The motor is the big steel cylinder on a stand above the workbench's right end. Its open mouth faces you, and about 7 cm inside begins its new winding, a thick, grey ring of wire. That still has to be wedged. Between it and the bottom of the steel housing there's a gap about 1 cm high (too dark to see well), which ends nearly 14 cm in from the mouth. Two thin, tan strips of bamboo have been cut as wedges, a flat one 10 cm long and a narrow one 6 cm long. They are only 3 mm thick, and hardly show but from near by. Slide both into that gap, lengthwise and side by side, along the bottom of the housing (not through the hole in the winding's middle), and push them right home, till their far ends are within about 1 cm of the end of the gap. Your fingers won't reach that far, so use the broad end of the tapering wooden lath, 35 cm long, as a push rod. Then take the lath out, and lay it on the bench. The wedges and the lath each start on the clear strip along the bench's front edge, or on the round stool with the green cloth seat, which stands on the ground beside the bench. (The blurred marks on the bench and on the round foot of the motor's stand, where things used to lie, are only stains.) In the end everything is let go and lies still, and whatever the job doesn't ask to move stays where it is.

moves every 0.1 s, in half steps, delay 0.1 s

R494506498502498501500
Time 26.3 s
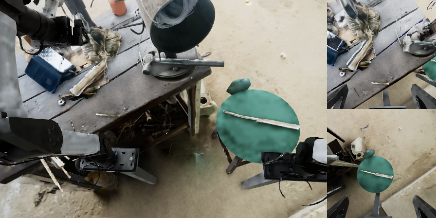C564 R596600345502587549600502491094 L419604360505588547600497495095

R491512495
R474526488505490504500
R459532483511486505500
R434542478516478509500
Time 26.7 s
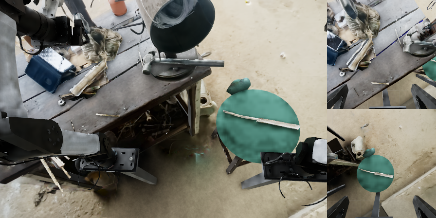C564 R595604344501587549600503493094 L419604360505588547600497495095

R414546480522472511500
R388550483528466513500
R372552486531464516500
R361548489532464518500
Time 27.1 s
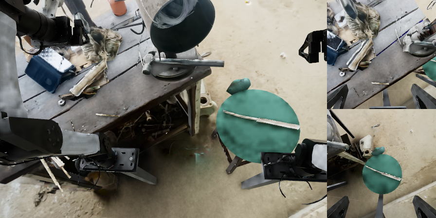C564 R581615337489584553599507509094 L419604360505588547600497495095

R357542494534466519500
R357536503534470519500
R358532505534476519500
R360524512534480519500
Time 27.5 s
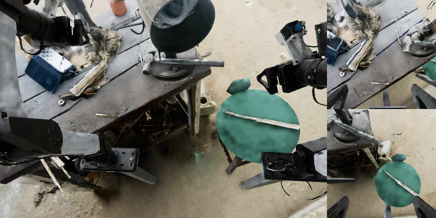C564 R556627331467576557592512538094 L419604360505588547600497495095

R359520516534484519500
R358516520533486521500
R353512522533486521500
R349508523533486523500
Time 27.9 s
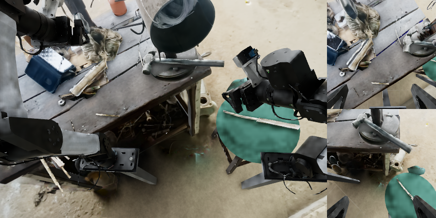C564 R532636328452568555581511557094 L419604360505588547600497495095

R345502522532484524500
R341500521530482526476
R338492518530480526476
R334492516528478525462
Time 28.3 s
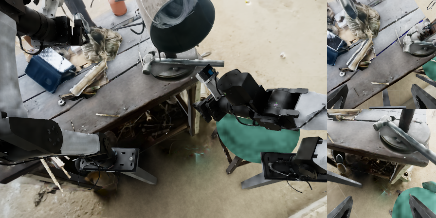C564 R509646327443563552572508569077 L419604360505588547600497495095

R326484514525476527474
R319474516527474529487
R318474514525472528500
R320486508522466525500
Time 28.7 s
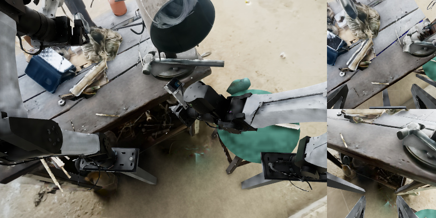C564 R485654328434558548561506579046 L419604360505588547600497495095

R322496502518462522500
R327506500515458519500
R330514496513454519500
R349520494512452516500
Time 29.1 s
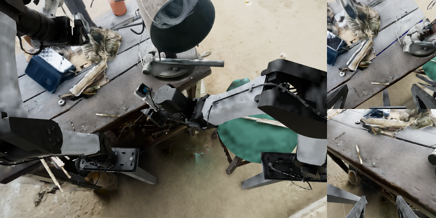C564 R459659330423550539547504588046 L419604360505588547600497495095

R369526490512452516500
R400524491510456514500
R423520491509458511500
R446510492507466511500
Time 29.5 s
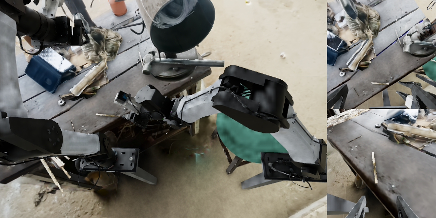C564 R440667329414546522526503596046 L419604360505588547600497495095

R462502501507476511500
R478496504506486508500
R484494504504490507500
R488492505503494505500
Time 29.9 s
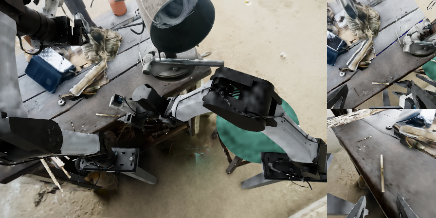C564 R435669328411544513516502599046 L419604360505588547600497495095

R489492507503496505500
R491494510503498505500
R491496510
R493496508
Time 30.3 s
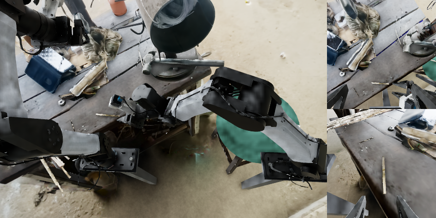C564 R434668328410543512514501599046 L419604360505588547600497495095

R496498507
hold
hold
hold
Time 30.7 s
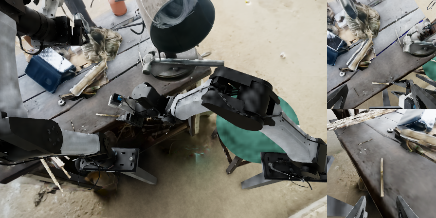C564 R434668329410541512513501599046 L419604360505588547600497495095

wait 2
R494504500500500500494
R489508503500500500494
R475516505500502500484
R467524507498502499487
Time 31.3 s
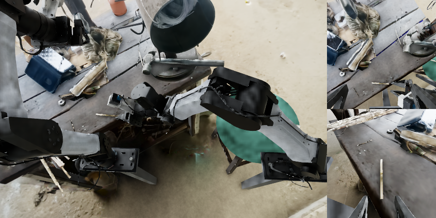C564 R432668329409540512513501599037 L419604360505588547600497495095

R471528506498502499490
R481532501
R495532496497502495500
R498526493
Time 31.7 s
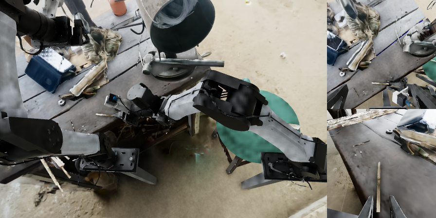C564 R428672331409540512513500599025 L419604360505588547600497495095

R500520494
R499516496
R497510497
R499508496
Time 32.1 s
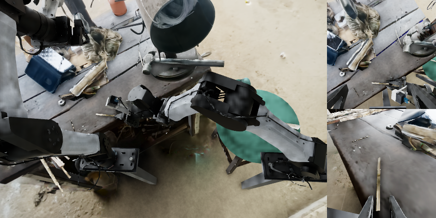C564 R428674331409540512513501599025 L419604360505588547600497495095

R499508496
R502508494
R502508494
R500510494
R501508496
R501508498
R503508497
R502508499
R503508497499502498482
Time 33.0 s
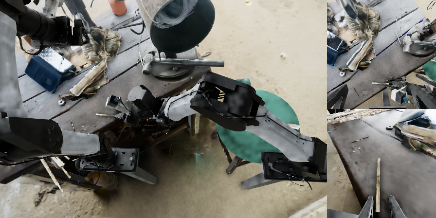C564 R428675332409540512514501599025 L419604360505588547600497495095

R503508497499502498482
R503508497499500498492
R503508497
R502508499
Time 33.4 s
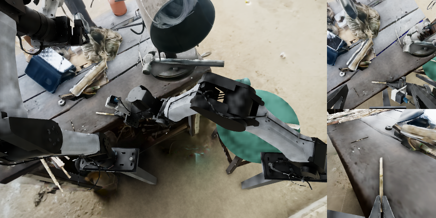C564 R428675331409540513515501599004 L419604360505588547600497495095

R503508497
R502508499
R502508499
R503508497
R502506499
R502508499
R502506499
R502508499
R502506499
R502506499
R502506501
R502506499
R502506499
R502506501
R502496499 L495506496501498498500
R502486499 L490510491502496499500
R504460499 L477528478501490498500
R504434499499502498500 L466536467501486498500
R514412496497510497500 L449554453498480499500
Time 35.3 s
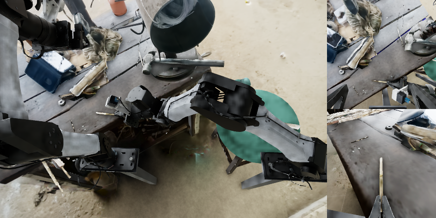C564 R428675331410541513515502599004 L417608358503589545600497499095

R521388492496516501500 L439566446496478501500
R539354483498524508500 L429588439491478501500
R549324477500528515500 L421600438489476503500
R568302470500532521500 L418610440488478505488
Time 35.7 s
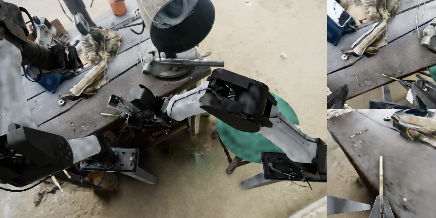C564 R435670328415551516521505598004 L405621347496592539599497516095

R578294469501534525500 L417612443489480507488
R594302466500534527500 L418614448491480508460
R600314466500532527500 L415616451490478512461
R609328464498532527500 L422614462490480512478
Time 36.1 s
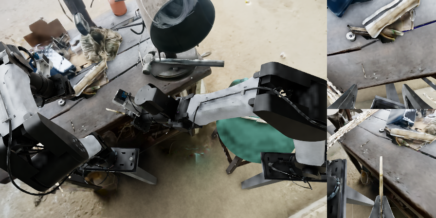C564 R450649320417549526534507594004 L393642334492596528595499532058

R612334463498530527500 L428610470490480512500
R618342463499530525500 L441596480490484512500
R622346462499530525500 L450582485492484512500
R629356466499530523500 L462554495497488511500
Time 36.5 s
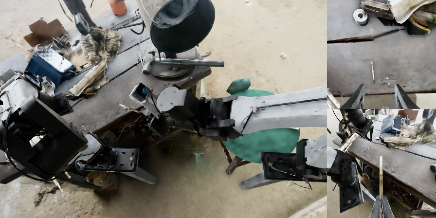C564 R468629311418545535544511589004 L384661328487597519590503543046

R635364470497530522500 L471538498500490508500
R641372476498534520500 L481518501500492506500
R644378481496536520500 L488510498501494504500
R641386497495542517500 L495506496
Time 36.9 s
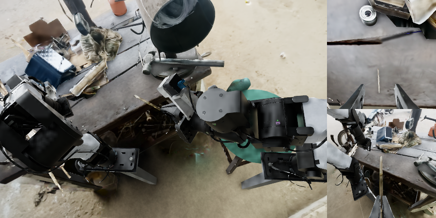C564 R487611303419539543552515584004 L380666328483597518589507546046

R634386512494546519500 L500508494
R610392538494552521500 L502508492
R590406555493556523500 L503508490
R561432569494554521500 L503506490
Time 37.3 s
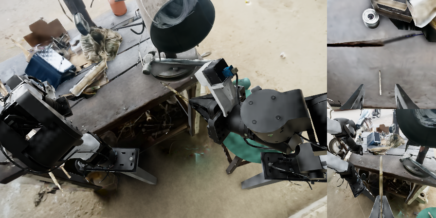C564 R503598302427538556566519573004 L380666328481596519588508546046

R539446570494548519500 L502504494
R525454562496536520500 L503502497
R518450551500524521500 L502502499
R515444532503514524500 L502502499
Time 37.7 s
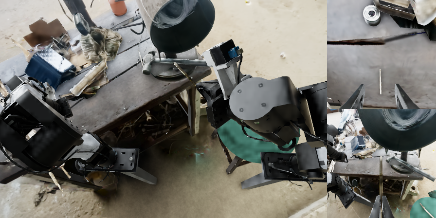C564 R507598311440542568579520558004 L380667327481597518588508548046

R513440519503508526500
R508438509503504526500
R508438509503504526500
R508438509504504526500
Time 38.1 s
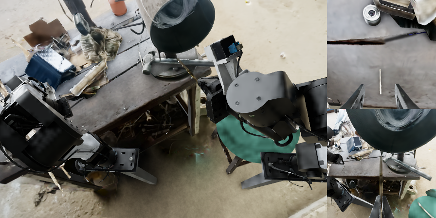C564 R508598313442542570581519556004 L380667327482597518588508548046

R506440506503504526500
R506444506503502524500
R505456504503502518500
R501476502503502511500
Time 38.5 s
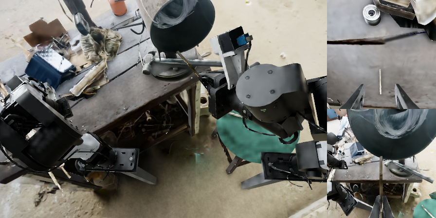C564 R508593314440537571580525555004 L380667327482597518588508548046

R498494499
R498504499
R500506500
R500508500
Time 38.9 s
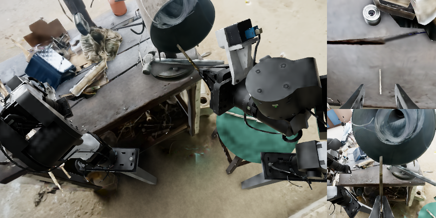C564 R508590314438533571579529555004 L380667327482597518588508548046

R500508500
R500508500
R499508502
R499508502
R500508500
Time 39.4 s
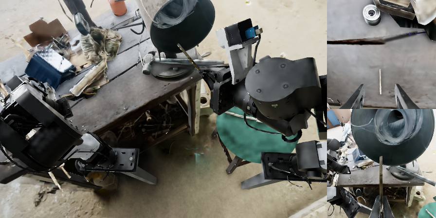C564 R509590314439533572579528554004 L380667327482597518588508548046

R501506498
R500506500
R498508506497502495500 L500504500497500497500
R497510511496504493500 L501508498495500494500
R487514523491510487500 L497518497490498486488
R485510537488516484500 L494522500486498483488
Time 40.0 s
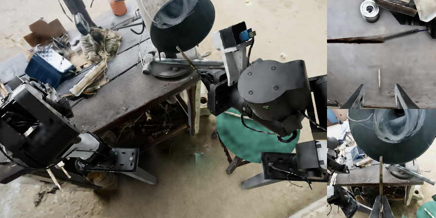C564 R507592315441536572581526553004 L380669327484598515588507547043

R482502547486520483500 L489524503482496478484
R484504547486520483500 L487524502482496478490
R487504542489518488500 L487520502486496483492
R491504537492514491500 L492518500491496489500
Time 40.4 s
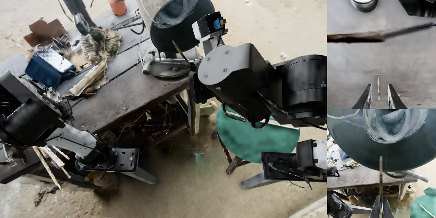C564 R502594322452545576588521543004 L380675326497600504588501548025

R491502535495512494500 L496512501495498494500
R491496537497510497500 L493510502
R487496536497510497500 L491508503
R485496537497510497500 L490510505
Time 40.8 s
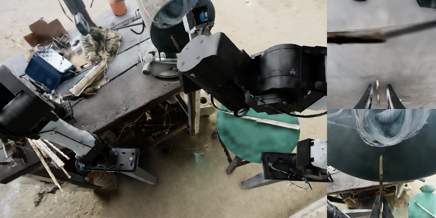C564 R500595328459548578591518537004 L380678325501600500588499548023

R486494538504508499500 L490510505
R488494538510506503500 L490510505
R490494541517506505500 L493510504
R487496544522504504500 L493510504
